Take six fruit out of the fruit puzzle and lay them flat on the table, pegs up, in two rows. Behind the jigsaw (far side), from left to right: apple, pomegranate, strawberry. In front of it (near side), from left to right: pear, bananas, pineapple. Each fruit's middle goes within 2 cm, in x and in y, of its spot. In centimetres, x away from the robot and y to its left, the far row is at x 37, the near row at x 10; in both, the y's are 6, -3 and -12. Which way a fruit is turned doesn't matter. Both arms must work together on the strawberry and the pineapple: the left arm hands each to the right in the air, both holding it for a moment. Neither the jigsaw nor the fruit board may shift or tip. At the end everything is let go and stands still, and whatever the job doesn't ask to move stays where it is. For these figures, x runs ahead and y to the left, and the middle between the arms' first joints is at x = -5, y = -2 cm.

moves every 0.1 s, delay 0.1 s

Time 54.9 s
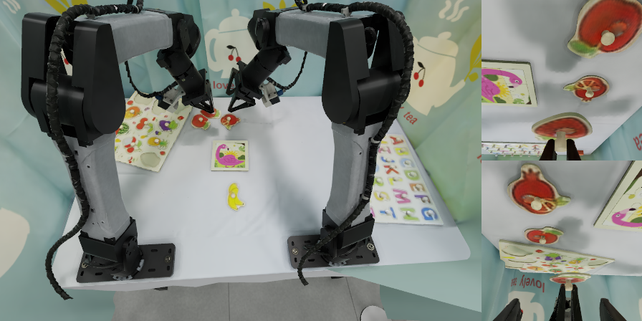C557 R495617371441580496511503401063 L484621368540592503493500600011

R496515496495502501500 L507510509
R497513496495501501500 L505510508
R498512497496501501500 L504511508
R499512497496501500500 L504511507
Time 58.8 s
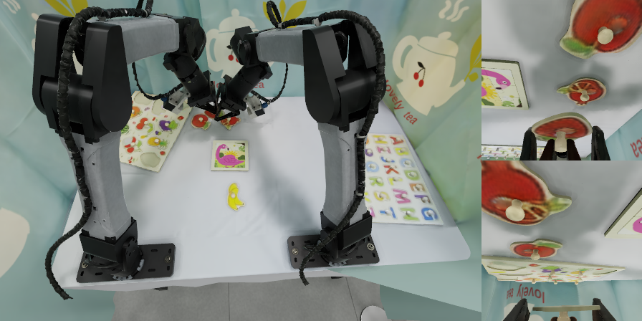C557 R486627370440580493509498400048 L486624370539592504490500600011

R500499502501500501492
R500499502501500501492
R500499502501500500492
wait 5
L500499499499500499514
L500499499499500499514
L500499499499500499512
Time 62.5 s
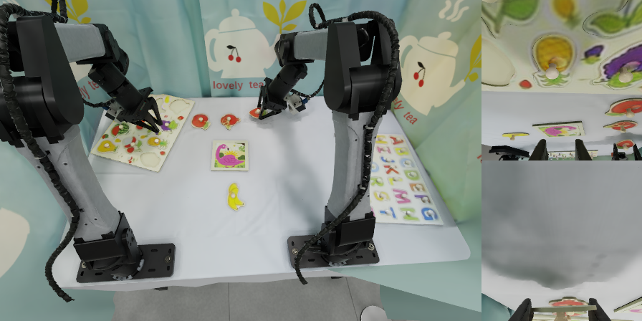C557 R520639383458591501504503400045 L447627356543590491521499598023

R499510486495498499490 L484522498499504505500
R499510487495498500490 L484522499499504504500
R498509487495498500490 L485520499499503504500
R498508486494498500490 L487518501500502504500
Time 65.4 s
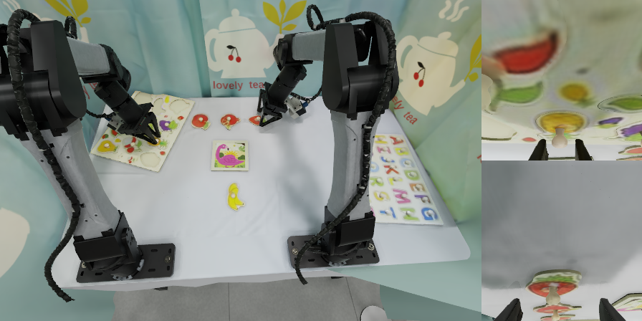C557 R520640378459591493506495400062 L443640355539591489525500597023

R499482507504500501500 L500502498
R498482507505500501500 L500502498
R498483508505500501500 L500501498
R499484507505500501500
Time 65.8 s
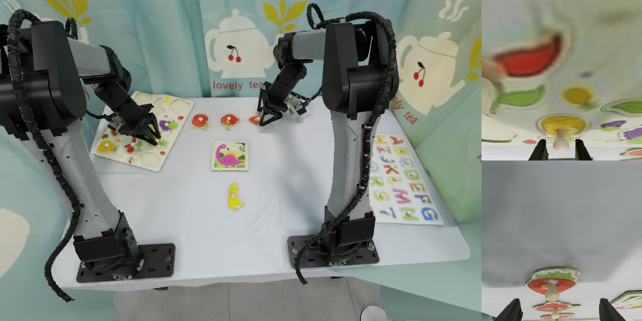C557 R520639378460591492506494400062 L443641355539591489525501597023

R499484507505500501500
R499486506504500501500
R499490504
R500497501
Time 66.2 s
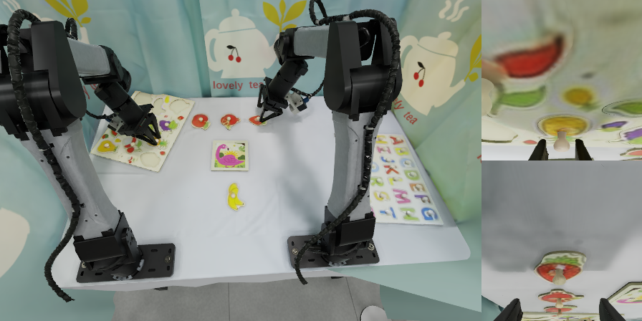C557 R519636380459591496506498400062 L443641355539591489525501597023

R500501499
R500502498
R500502498
R500502499
R500502499
R500502499
R500502499
R500502499
R500502499
R500502499
R500502499 L500500500500500500482
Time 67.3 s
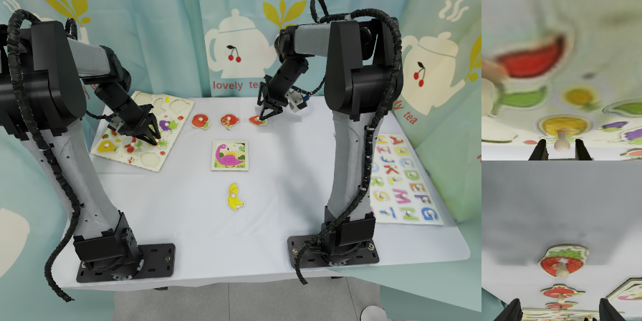C557 R519635380459591497506499400062 L443641354539591489525501597023

R500502499 L500500500500500500482
R500502499 L500500500500500500492
R500502499 L500500500500500500495
R500502499 L500500500500500500495
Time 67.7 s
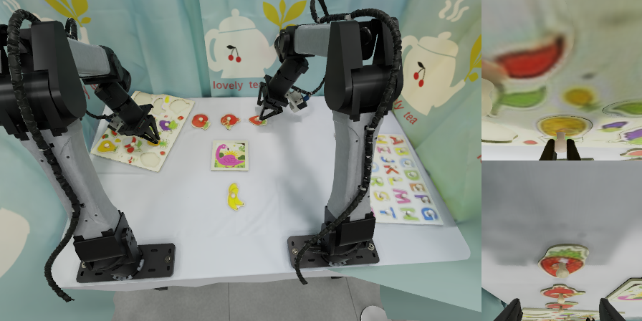C557 R519635380459591497506499400062 L443641355539591489525501597011

R500502499 L500500500500500500495
R500502499
R500502499
L500489502
L500479503
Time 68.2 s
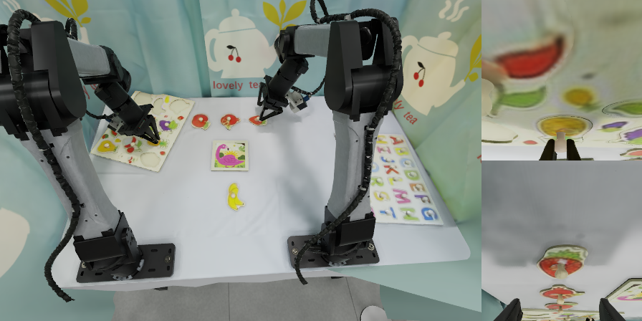C557 R519635380459591496506498400062 L443641355539591489525501597011

L500476503
L500475503
L500480502
L500483502
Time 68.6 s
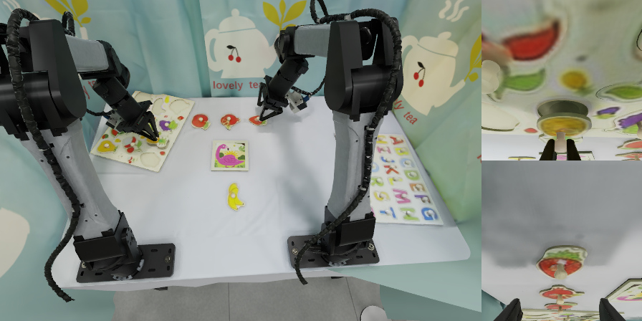C557 R519635380459591496506498400062 L443638355539591488525502597011

L500485503
L500486504
L500486505503501500490
L500487505503501500490
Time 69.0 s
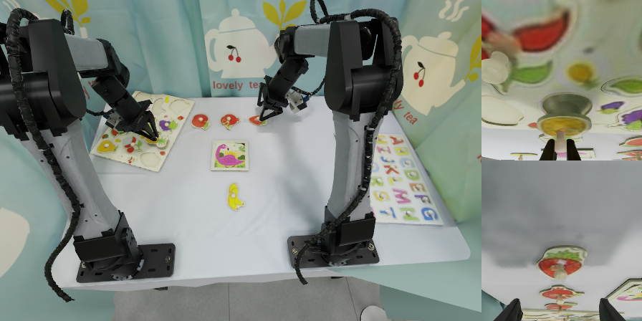C557 R519635380459591496506498400062 L443637354540591487525503597011

L500491503
L500496500
hold
hold
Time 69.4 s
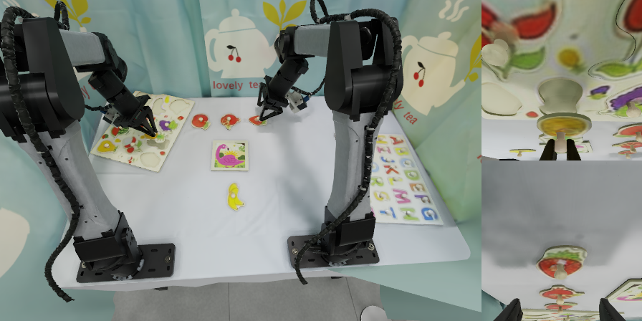C557 R519635380459591496506498400062 L442634355539591489525501597011

hold
hold
hold
hold
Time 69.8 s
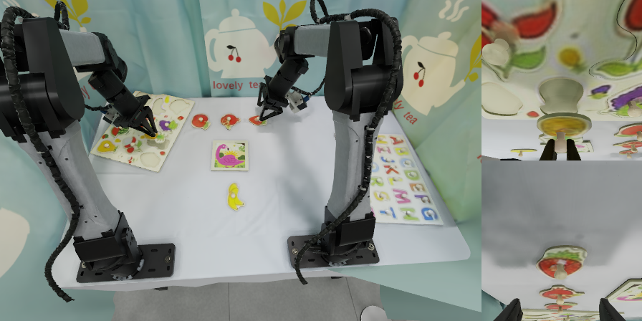C557 R519635380459591496506498400062 L442634355539591488526501597011

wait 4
R498490499500500501500 L515493506500496500490
R495480498500499503500 L529483511500492500490
R488472495500499504500 L540480515500489500490
R482464495501499505500 L548479518501488500490
R478459494502499505500 L547481518501486499490
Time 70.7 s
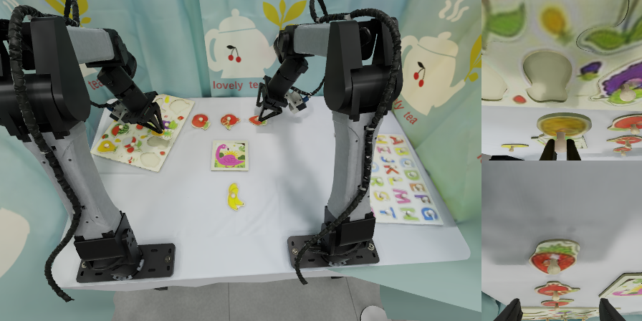C557 R518634378457590493507496400062 L450631357539592489522502597011

R483462497503500504500 L531488515501487499490
R481463497504501505500 L531490516501487499490
R479466496503502505500 L535490518502487499490
R474466493502502505500 L542488521502486499490
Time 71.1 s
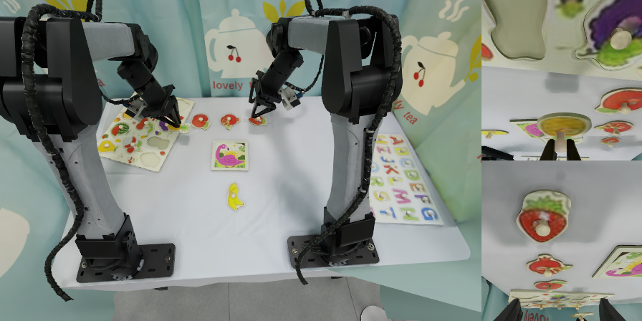C557 R512628376455589492509496401062 L461628360539592492514503599011

R479470495502502504500 L535489518502490499490
R478473496503502504500 L534491517502489499490
R479476499503502504500 L531494516501489499490
R478477500504502505500 L530497515500489499490
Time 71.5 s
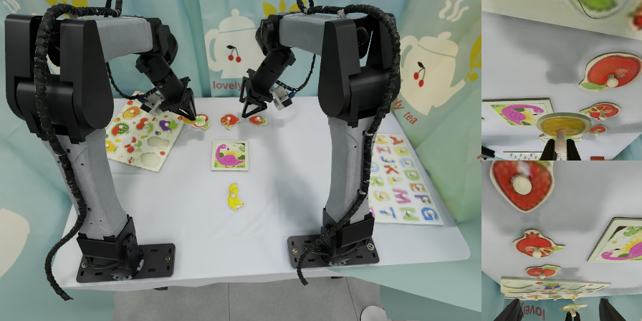C557 R505624372453588490510495401062 L472625364539592496506501600011

R479478500504502505500 L529498514500490499490
R482478502504502505500 L525502513500491499490
R488480504504502504500 L517505510499493500490
R490482505504502504500 L514507509499493500490
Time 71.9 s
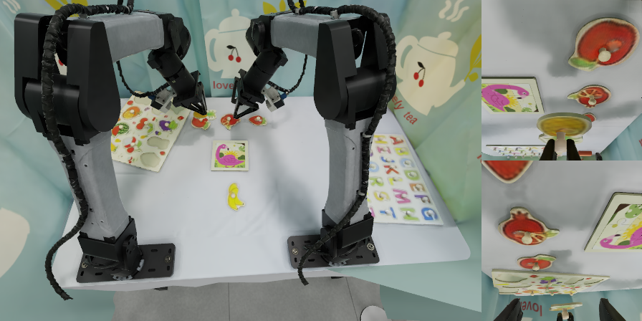C557 R499623370451586489511494401062 L479622367540591500499500600011

R491483506505502504500 L513508509499494500490
R490484506505502504500 L513508508499494501490
R490485505505502504500 L513508508499495501490
R490486504504501503500 L513508508500495501490
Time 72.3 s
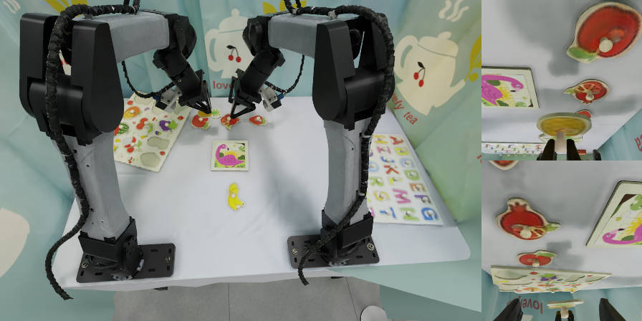C557 R497623370450586490510495401062 L482622368541591502495501600011

R491487503504501503500 L512508508500495501490
R492487503503501503500 L511508508500496501490
R494487504503502503500 L508508507500497501490
R497488505503502503500 L505509507
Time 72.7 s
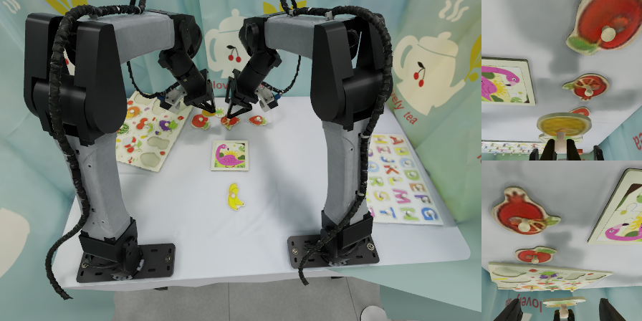C557 R494623370449585490511495401062 L485622368541591503492500600011

R498488505503502502500 L504509507
R498488504503501502500 L504509506
R498488504503501502500 L504509506
R498488504503501502500 L503508504
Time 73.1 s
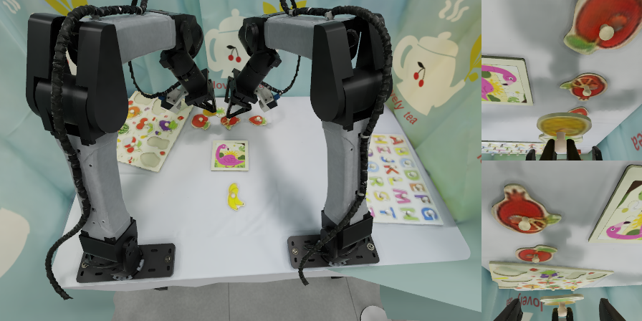C557 R494623370449585491510495401062 L485622369540591503491500600011

R499489504503501502500 L502504503
R499491503503501502500 L501500502
R499494503
R500498502
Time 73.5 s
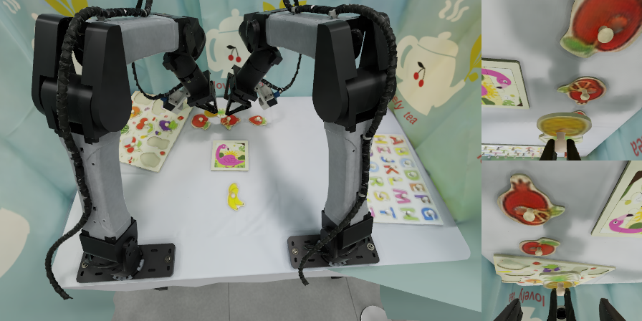C557 R493620371447585493509498400062 L486624370540592504490500600011

R501502500
R501503500
R501503500
R501503500
R501503499
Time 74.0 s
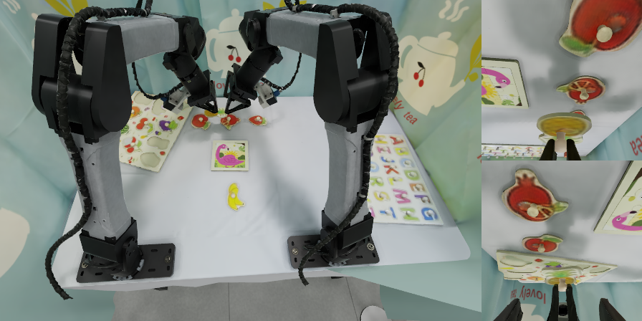C557 R493619371447584494509499400062 L486624370540592504490500600011

R501503499
R501503499
R501503499
R501502499
R501502499
hold
R496507499
R492511499
R490514499
R489515499
R489514499
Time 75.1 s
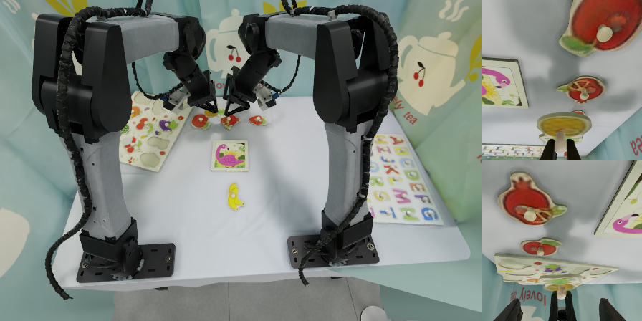C557 R492621371446584494509499400062 L486624370540592504490500600011

R491514500
R492516500
R492517500
R492518500
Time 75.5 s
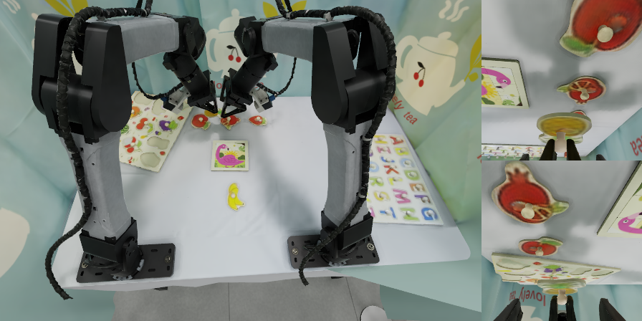C557 R490623371446584495509500400062 L486624370540592504490500600011

R494517499
R496514499
R497512499
R498511500
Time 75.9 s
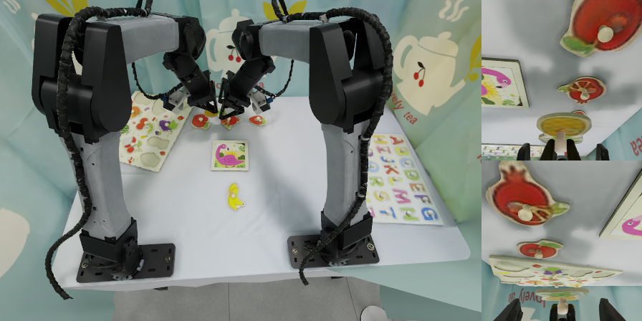C557 R489624371445584495509500400062 L486624370540592504490500600011

R498511499
R498511499498499498500
R498510499
R499506500
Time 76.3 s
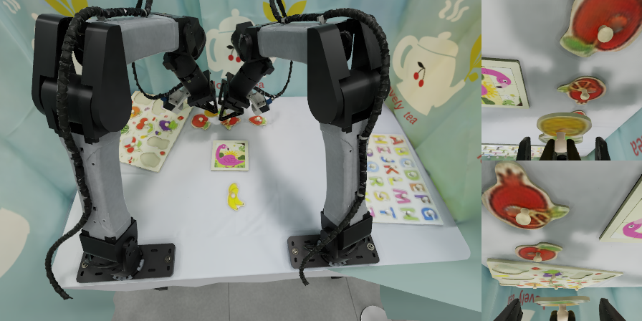C557 R489626370446584494509499400062 L486624370540592504490500600011

hold
R500497502
R500497502
R500497502
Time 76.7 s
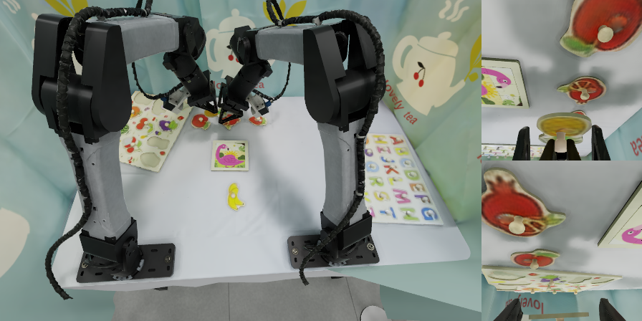C557 R488628370447584493509497400062 L486624370540592504490500600011

R500497502
R500497501
hold
hold
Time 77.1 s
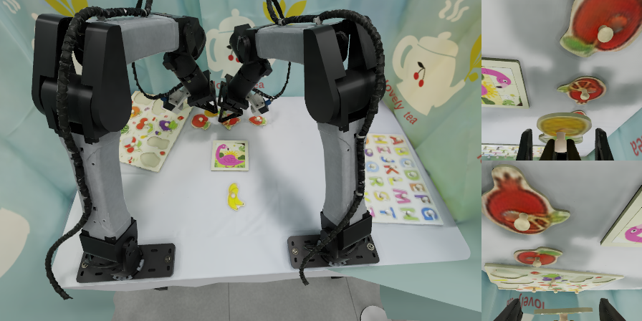C557 R488627371447584494509498400062 L486624370540592504490500600011

hold
hold
hold
R500499500500500500469
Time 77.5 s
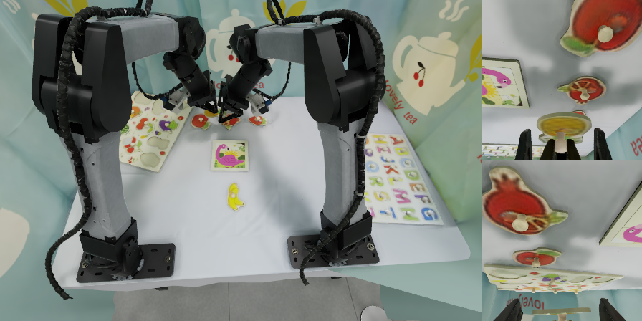C557 R488627371447584493509498400062 L486624370540592504490500600011

R500499500500500500469
R500499500500500500483
R500499501501500500493
R500499501501500500493
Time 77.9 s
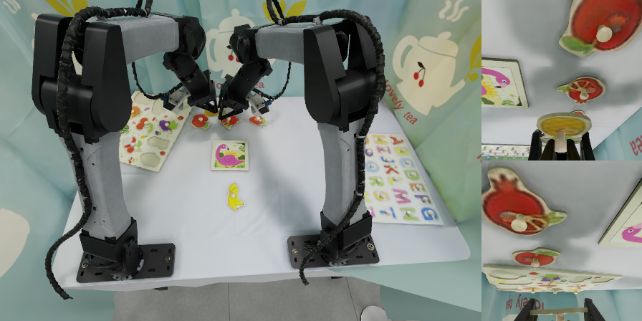C557 R489627370447585493509497400039 L486624370540592504490500600011

R500499501501500500493
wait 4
L500501500499500500514
L500501500499500500514
L500500500499500500512
hold
L500502500
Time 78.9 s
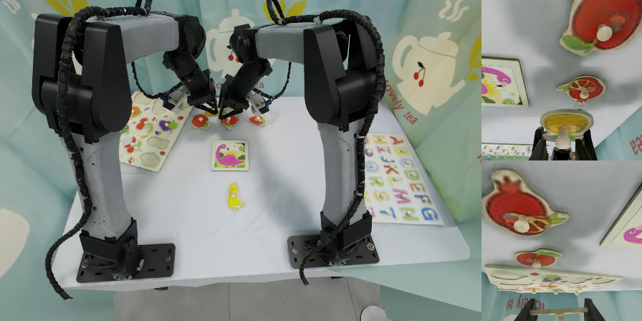C557 R489627371447585494509498400039 L486623370539592503490501600023

L500502500
R503499499 L496491500
R507499499 L491480500
R516499495 L480482497502507501500
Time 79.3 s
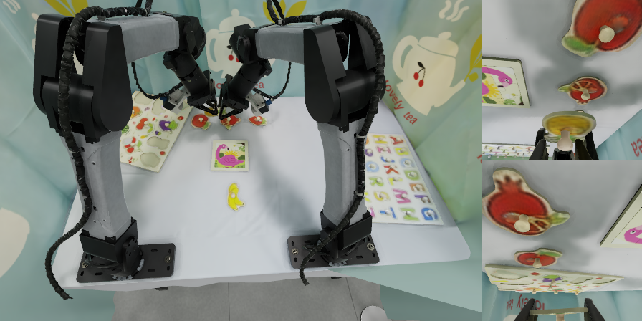C557 R489627371447585494509498400039 L486623370539592503490501600023

R525500490500500499490 L471490492504514503500
R530499480 L460498488505519506500
R531498475500499499490 L457499485507524507500
R527498471501498498490 L455499483508526508500
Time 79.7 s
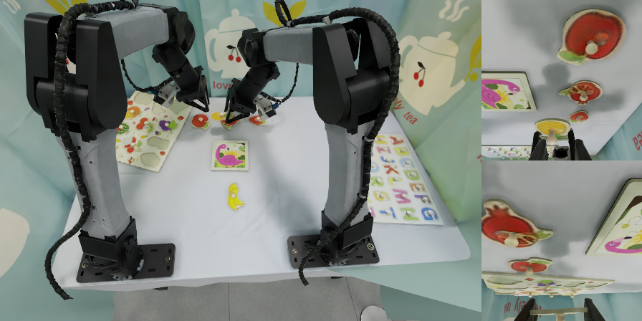C557 R495628367448585493509497400039 L479621370538592500501499600023

R525499470 L454497482509528509500
R524501469502498498490 L454496483510529509500
R524503468 L454496484510529509500
R524503469501499498490 L454497484510530509500
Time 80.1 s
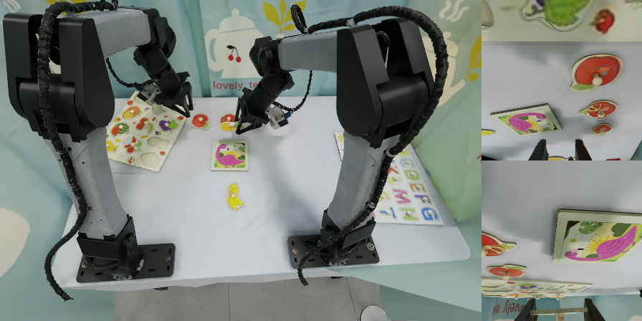C557 R502627356450586492511497401039 L466623366533594497526494596023

R524504469501499497490 L453498484510530510500
R523504468501499497490 L453499484510530510500
R522506466501499497490 L453498484510530510500
R522506466 L453499485510530511500
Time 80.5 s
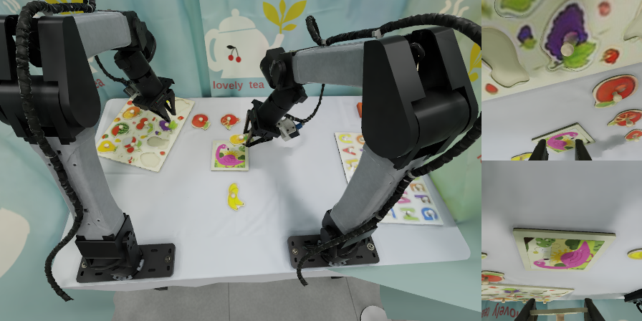C557 R509628345452587492512498401039 L454625362527596496550489586023

R522507466500499497490 L454499486510530511500
R521508467500499497490 L454499487511530511500
R521509466500499497490 L454499489511530511500
R521511465500499497490 L453500491512530511500
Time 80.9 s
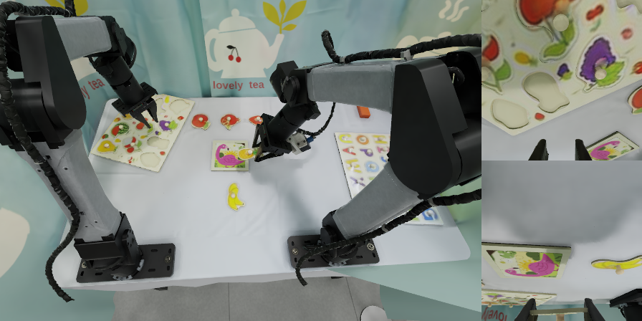C557 R514629334453588493513499401039 L441626358520598496571488569023

R521512464500499497490 L453500492512530511500
R520513465500499497490 L453501492512530511500
R520515465499500496490 L453501493512530511500
R519518467499500496490 L454502493512530511500
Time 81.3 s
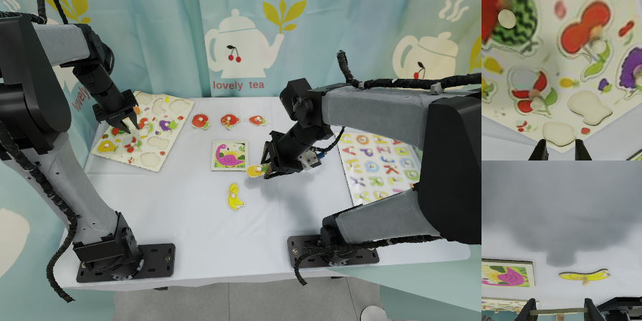C557 R520631323455589494514500401039 L428629354514599499587488548023

R517520470499500496490 L457501495511529511500
R513518478499500497490 L467499497510523510500
R509515487 L472499499509521509500
R506512493 L476499499509518509500
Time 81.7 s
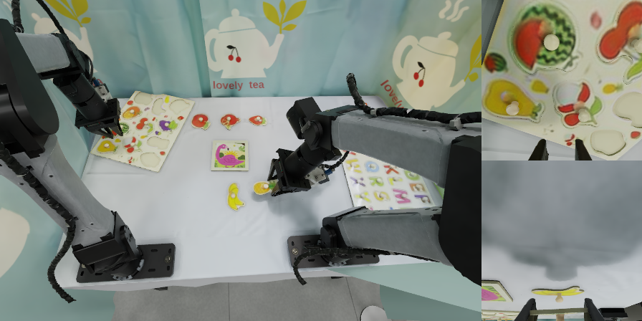C557 R524636314457590493514499401039 L417631351509600503596490526023

R505511495 L477499499508515508500
R505510495 L478498498508513508500
R505509495499500498490 L481496500507511507500
R504508495 L485495500506508507500
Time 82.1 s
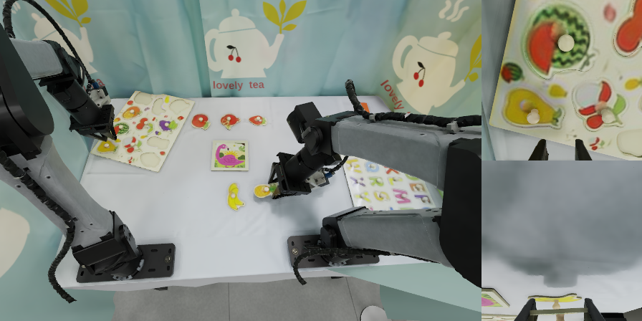C557 R524638313457590494514500401039 L412633350507600505599492512023

R504510495 L487496501506508506500
R504511496 L488498500506508506500
R504512495 L487499499506508506500
R504513495497500499490 L487499499507508506500
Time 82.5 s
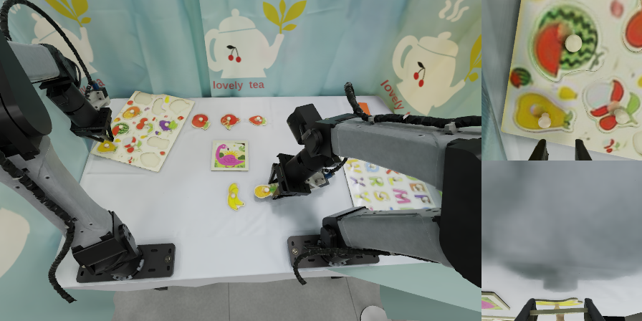C557 R525639314458591495514501401039 L410635349505600507600494504023

R504511495497500499490 L489496501506506506500
R504509494497500499490 L491494502506504506500
R504507495 L492492503505502505500
R504506494497500499490 L493492502505501505500
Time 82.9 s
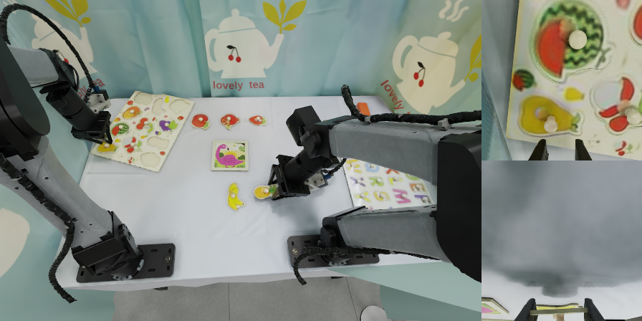C557 R525640314458591495515501401039 L409636349505600508600495499023

R504506494497500498490 L493492501504501504500
R504506493497500498490 L493492501504500504500
R504506494497500498490 L494493500503500504500
R503504496 L496496500502500503500
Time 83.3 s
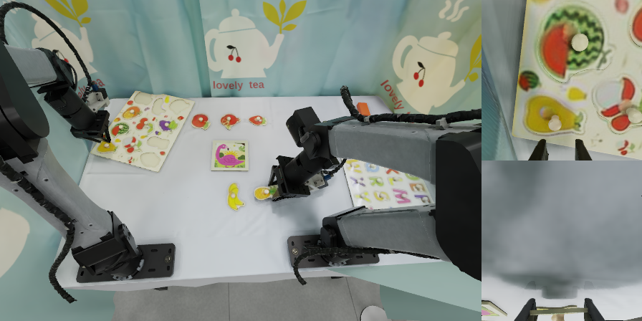C557 R525641313458591494515500401039 L408635350502599511600498498023

R502502498 L498499499
hold
hold
hold
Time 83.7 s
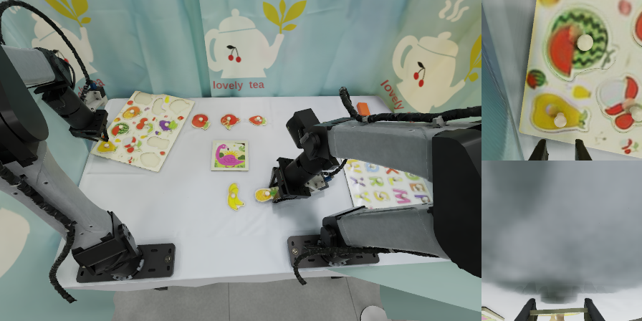C557 R525642313459591493515499401039 L407634349500599512600500498023

hold
R500500499500500500525 L500510501
R500500500500500500525 L500518503
R500500500500500500517 L500518503
R500494500 L500517503
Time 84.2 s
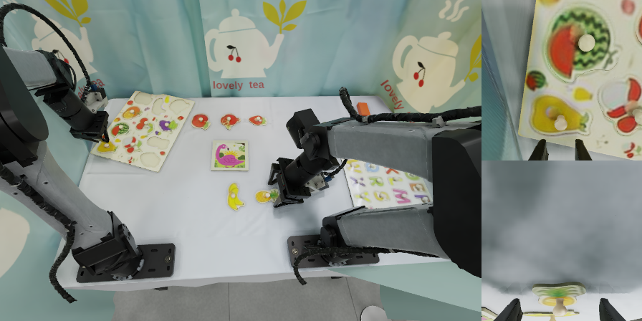C557 R525642313459591493515499401062 L407635350500599513600500498023

R500489500 L500515502
R499486501 L501514501
R499484503 L501514500
R498484505 L501514500
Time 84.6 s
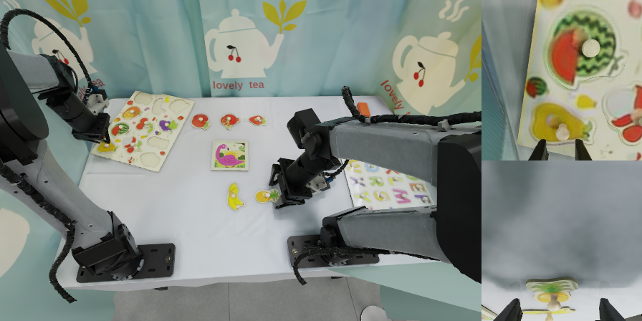C557 R526641311459591492515498401062 L407637350499599514600501498023

R498485504 L502514499498500498500
R498485504 L502513499498500498500
R498485504 L502513499497500498500
R499488505 L502512499497500498500
